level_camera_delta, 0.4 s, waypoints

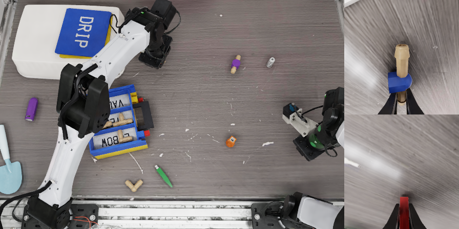R 355 826 189, 1 100 0, 85 -1 53, 14. L -53 834 478, 8 98 17, 44 -19 88, 14. Camera 851, -2 94 33, 100 2 0

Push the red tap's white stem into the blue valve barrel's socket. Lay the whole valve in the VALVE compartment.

R488474485495494494486 L499483489495500497486
